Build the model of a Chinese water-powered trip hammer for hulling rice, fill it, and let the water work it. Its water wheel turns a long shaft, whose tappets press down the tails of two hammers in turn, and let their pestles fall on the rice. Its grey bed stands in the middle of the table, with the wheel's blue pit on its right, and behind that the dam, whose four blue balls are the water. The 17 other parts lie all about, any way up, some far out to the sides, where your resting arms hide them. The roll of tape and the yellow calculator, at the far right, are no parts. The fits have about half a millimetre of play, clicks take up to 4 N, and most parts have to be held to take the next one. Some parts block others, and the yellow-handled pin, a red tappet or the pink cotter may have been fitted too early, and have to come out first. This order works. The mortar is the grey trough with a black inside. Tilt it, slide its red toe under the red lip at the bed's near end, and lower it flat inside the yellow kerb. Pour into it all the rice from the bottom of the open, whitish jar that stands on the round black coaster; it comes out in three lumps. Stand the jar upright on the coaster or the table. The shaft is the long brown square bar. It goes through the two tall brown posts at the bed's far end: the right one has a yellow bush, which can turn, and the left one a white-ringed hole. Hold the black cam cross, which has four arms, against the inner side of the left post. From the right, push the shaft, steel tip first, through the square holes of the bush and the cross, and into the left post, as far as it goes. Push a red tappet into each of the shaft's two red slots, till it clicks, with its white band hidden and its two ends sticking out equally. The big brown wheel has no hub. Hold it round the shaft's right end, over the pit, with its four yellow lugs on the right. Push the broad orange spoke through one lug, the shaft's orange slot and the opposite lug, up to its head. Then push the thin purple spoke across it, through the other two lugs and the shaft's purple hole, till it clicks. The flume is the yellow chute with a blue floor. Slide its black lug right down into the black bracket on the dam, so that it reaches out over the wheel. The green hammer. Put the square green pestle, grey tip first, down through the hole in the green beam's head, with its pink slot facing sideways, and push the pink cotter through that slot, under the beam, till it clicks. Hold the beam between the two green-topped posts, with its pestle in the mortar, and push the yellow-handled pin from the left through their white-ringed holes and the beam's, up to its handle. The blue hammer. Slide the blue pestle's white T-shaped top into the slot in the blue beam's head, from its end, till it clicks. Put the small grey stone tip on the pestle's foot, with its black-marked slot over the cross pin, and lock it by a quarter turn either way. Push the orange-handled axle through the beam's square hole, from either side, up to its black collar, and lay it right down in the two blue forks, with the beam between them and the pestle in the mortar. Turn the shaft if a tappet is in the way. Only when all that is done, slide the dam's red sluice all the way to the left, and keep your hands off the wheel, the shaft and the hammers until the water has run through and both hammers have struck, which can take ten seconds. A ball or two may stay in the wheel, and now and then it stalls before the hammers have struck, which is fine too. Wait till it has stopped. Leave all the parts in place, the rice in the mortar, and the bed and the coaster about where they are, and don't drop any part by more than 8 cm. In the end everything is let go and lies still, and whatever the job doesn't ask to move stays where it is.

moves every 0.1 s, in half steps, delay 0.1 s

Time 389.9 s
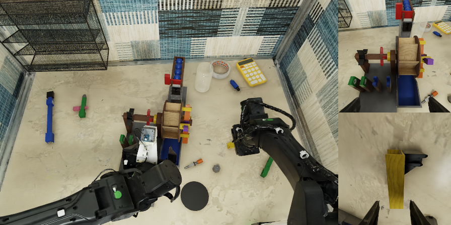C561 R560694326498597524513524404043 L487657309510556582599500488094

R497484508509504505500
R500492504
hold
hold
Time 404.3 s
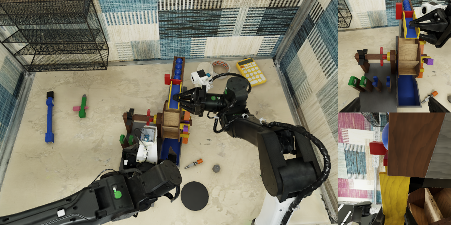C561 R503656350401502512503600505021 L487657309510556582599500488094

R496524499492500499490
R496530499490500498490
R496536499486500497490
R496536499486500497490
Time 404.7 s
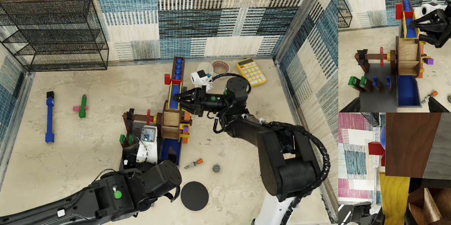C561 R503657350401502512503600506021 L487657309510556582599500488094

R496536499486500497490
R496536499486500497490
R496536499486500497490
R496536499486500497490
R496522499494500498490
R496508499503500499490
R496508499
R496510499
R496510499
R498510499
R498510499
R496510499
R498510499
R497510501
R499516502494500500490
R499522502487500500490
R499528502481500499490
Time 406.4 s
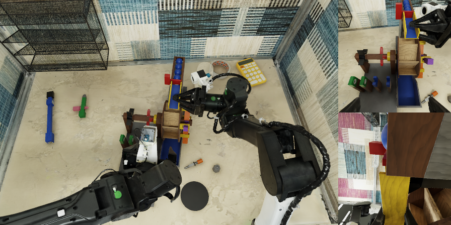C561 R503657350401502512502600507021 L487657309510556582599500488094

R498526499482500498490
R498532499477500498490
R499538502474500497490
R499536502475500497490
R499536502477500498490
R498536499477500498490
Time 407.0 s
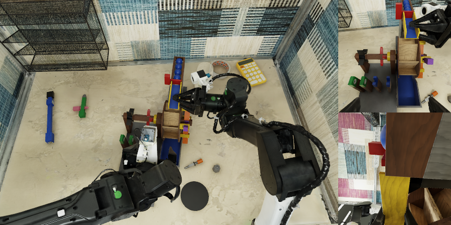C561 R503657350401502512502600506021 L487657309510556582599500488094

R498536499477500498490
R500536500477500498490
R500536500477500498490
R500536500478500496490
R498536499478500496490
R498536499478500496490
R498536499478500496490
R499522502485500499490
R499510502492500499490
R499498502496500499490
R499490502498500499490
R499490502498500499514
R499490502498500499507
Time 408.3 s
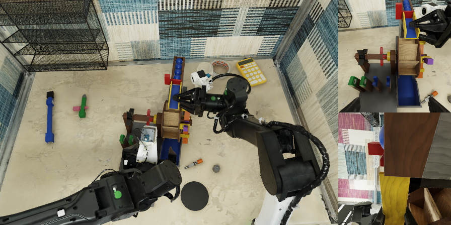C561 R503657350401502512502600505021 L487657309510556582599500488094

R497490501498500499505
hold
R499496497
R499494497
